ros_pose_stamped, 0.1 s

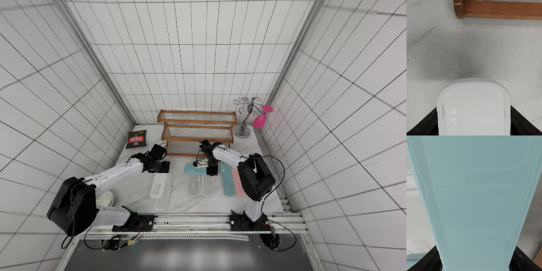R 282 -115 51, 1 0 -100, 100 -4 1, 72. L 281 202 72, 31 -1 -95, -2 -100 0, 73. Camera -55 -59 791, 65 0 -76, 0 -100 0
right_pose: {position: {x: 0.2815, y: -0.1152, z: 0.0514}, orientation: {x: 0.722, y: 0.692, z: 0.004, w: 0.003}}
right_gripper: {position: 0.0721}
left_pose: {position: {x: 0.2814, y: 0.2019, z: 0.0719}, orientation: {x: 0.987, y: -0.012, z: 0.157, w: 0.001}}
left_gripper: {position: 0.0727}

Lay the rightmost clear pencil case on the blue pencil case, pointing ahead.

right_pose: {position: {x: 0.2803, y: -0.1140, z: 0.0363}, orientation: {x: 0.713, y: 0.702, z: -0.002, w: 0.002}}
right_gripper: {position: 0.0310}
left_pose: {position: {x: 0.2845, y: 0.2010, z: 0.0737}, orientation: {x: 0.986, y: -0.013, z: 0.165, w: 0.003}}
left_gripper: {position: 0.0324}
